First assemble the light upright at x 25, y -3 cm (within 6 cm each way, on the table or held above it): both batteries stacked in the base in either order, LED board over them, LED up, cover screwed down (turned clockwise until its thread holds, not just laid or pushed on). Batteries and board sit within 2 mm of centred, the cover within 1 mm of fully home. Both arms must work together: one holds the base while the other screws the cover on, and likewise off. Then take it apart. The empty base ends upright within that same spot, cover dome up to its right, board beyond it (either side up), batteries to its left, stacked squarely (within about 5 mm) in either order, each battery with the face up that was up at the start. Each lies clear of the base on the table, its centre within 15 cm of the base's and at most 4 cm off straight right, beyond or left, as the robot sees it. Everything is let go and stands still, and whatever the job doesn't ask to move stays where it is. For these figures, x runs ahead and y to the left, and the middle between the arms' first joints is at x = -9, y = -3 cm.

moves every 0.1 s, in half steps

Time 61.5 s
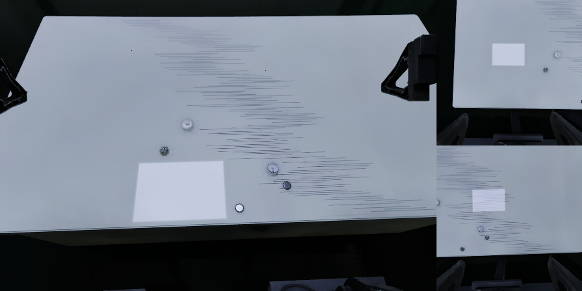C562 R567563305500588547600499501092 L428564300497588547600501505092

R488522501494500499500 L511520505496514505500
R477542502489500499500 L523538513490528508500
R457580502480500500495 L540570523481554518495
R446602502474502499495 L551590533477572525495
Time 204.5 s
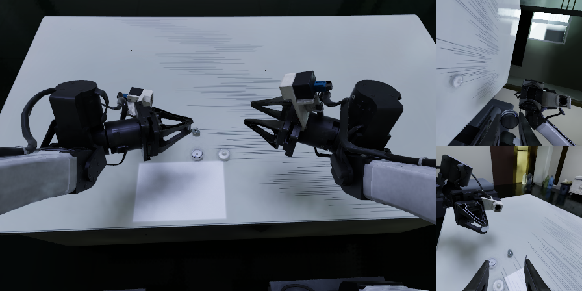C562 R515598319409513540540500591037 L487608317590526536519404522019

R513528500495508497500 L458538509509470561500
R514526498492506498500 L458534514511476567500
R509520500494504499500 L459528516511484571500
R506514501 L457524517511490576500
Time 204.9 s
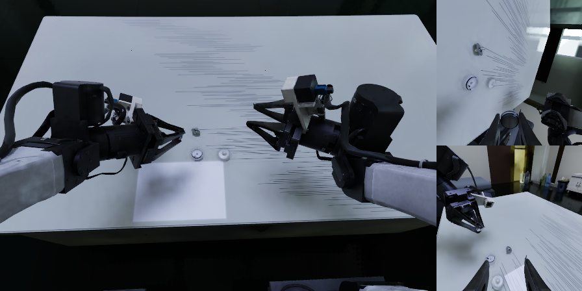C562 R517600319410514542543501590037 L482615316573554541545416531019

R503512499 L453528516509498579500
R503508499 L451532515506502582500
R500504500 L450536512502508585500
L448546511497514587500
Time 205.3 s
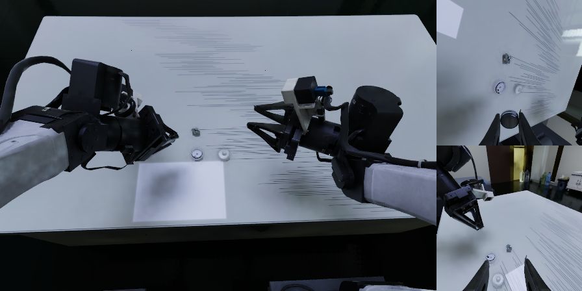C562 R517601319411515543543502590037 L477619316549579537573440531019

L448566507492520589500
L449576505489524590500
L456584504487528584500
L462586506487530580500
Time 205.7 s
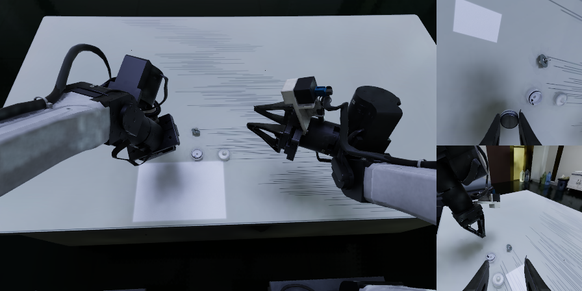C562 R517601319411515542543502590037 L474631316519595524594476523019

L467570505489524561500
L471552502494516546500
L473532501499510530500
L479526501500506520500
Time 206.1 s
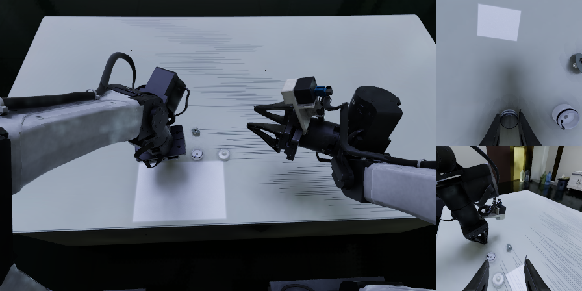C562 R517601319411515542543502590037 L472639316502598519599495516019

L484518501500504513500
L486514498499504511500
L486512496499504511500
L487512494498504510500
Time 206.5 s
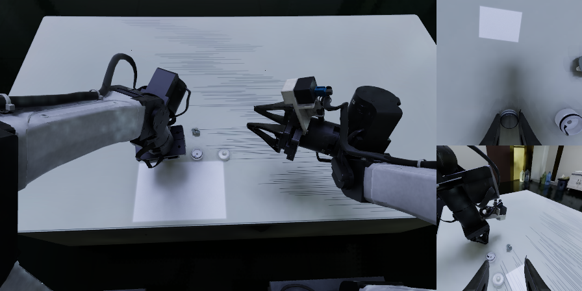C562 R517601319411515542543502590037 L471640317501598520599496516019

L487512494498502510500
L487512494498502510500
L490510493498502508500
L494506493497502505500
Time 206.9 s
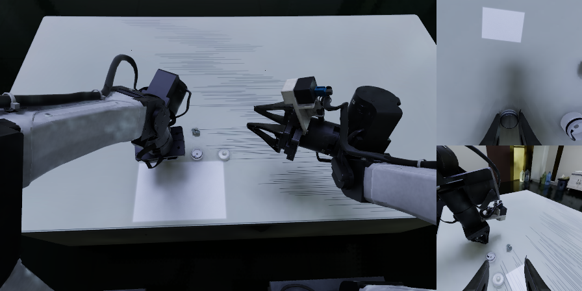C562 R517601319411515542543502590037 L470641317498598520599499515019

L496504494
L496504494
L498504495
L498504495
L498504495
L498504495
L500504496
L499502497
L500504496
L499502497
L499502497
L499502497
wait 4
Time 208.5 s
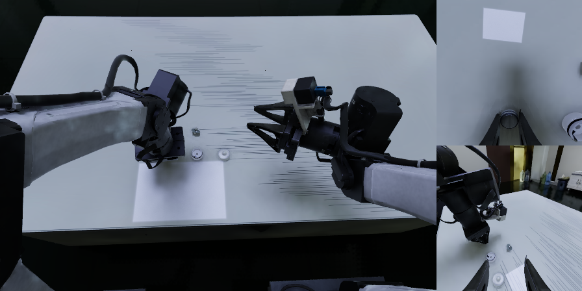C562 R517601319411515542543502590037 L470641317497598520599500514019

L499502497500500500522
L499502497500500500522
L499502497500500500511
L497502497
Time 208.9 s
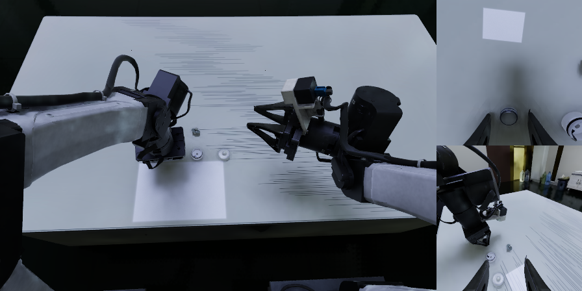C562 R517601319411515542543502590037 L470641317497598520599500514040

L497502497
L497502497
L497494497
L497484497
L498464499
L502442501
L514408513497500497500
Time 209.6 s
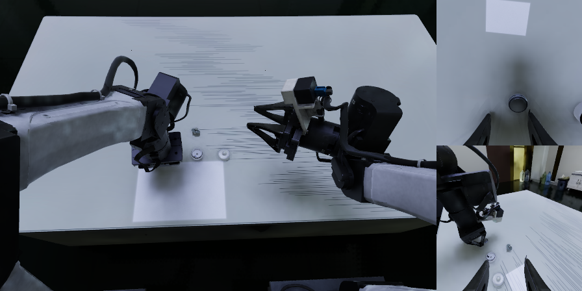C562 R517601319411515542543502590037 L468640311494599511599505514040

L527374532497500492500
L537368553504498486500
L537390548506498483500
L529432533507498485500
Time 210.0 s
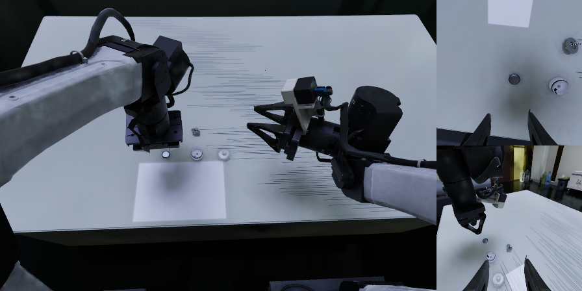C562 R517601319411515542543502590037 L470624314493600505599506514040

L525462527508500488500
L520476523507500490500
L519476522507498490500
L519472524510498489500
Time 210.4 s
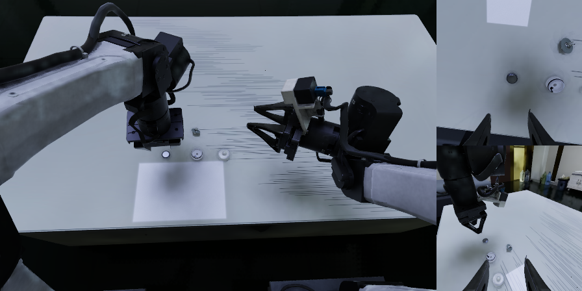C562 R517601319411515542543502590037 L471623314495600504599505513040

L519472524510500489500
L516476518508500493500
L508484510504500495500
L504490506
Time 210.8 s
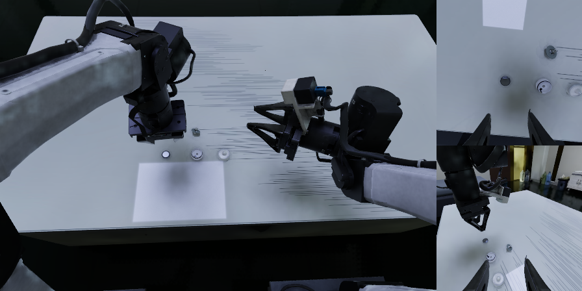C562 R517601319411515542543502590037 L473621316498600507599501513040

L502494501
L500496500
hold
hold
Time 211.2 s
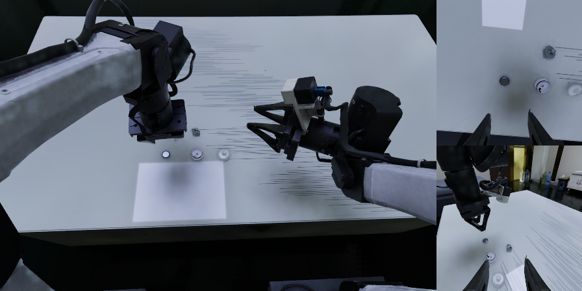C562 R517601319411515542543502590037 L473621317498600507599501513040

hold
hold
hold
hold
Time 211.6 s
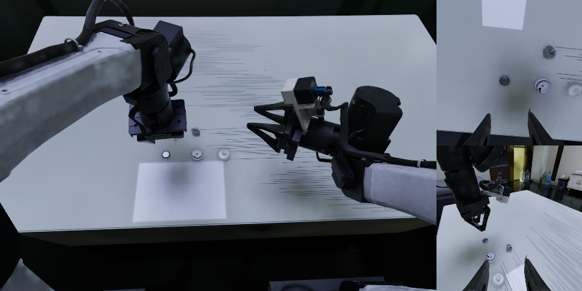C562 R517601319411515542543502590037 L473621316498600507599501513040

hold
hold
hold
hold
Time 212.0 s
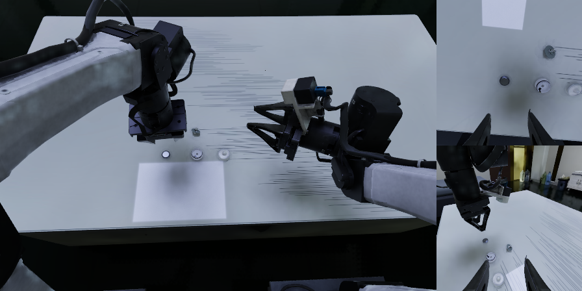C562 R517601319411515542543502590037 L473620316498600507599501513040

done
